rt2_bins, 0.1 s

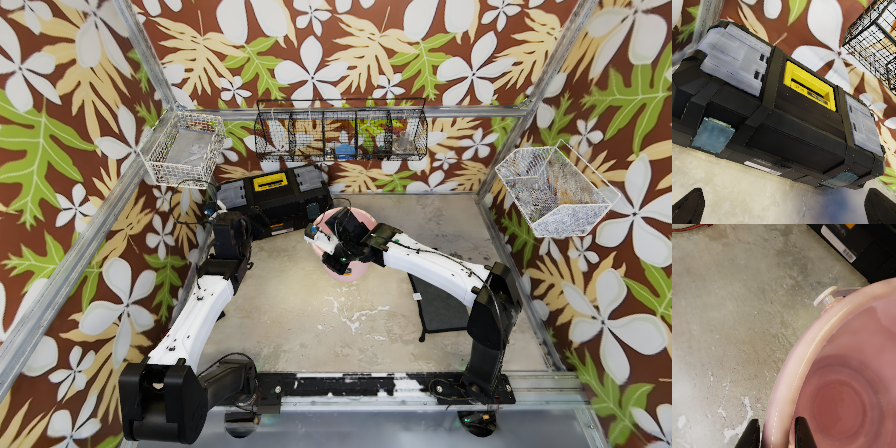R 308 81 191, 33 48 -81, 89 -46 9, 17. L 394 314 263, 91 13 -39, 34 -78 53, 93. Camera -110 45 874, 62 1 -78, 0 -100 -2

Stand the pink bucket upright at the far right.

0 133 119 126 128 128 125 255 128 128 128 128 128 128 0
